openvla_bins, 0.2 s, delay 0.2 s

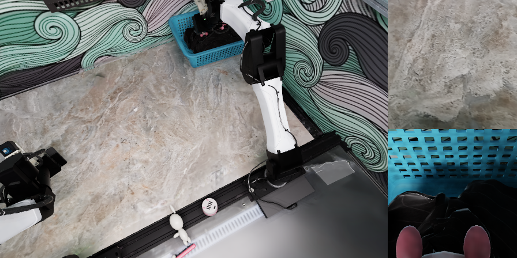R 31 -419 867, -28 -16 95, 92 -34 21, 52. L -492 101 658, -58 -31 75, 74 -59 32, 94. Camera 700, 0 -46 -89

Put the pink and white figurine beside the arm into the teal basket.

128 128 129 128 128 128 31 128 128 128 128 128 128 255
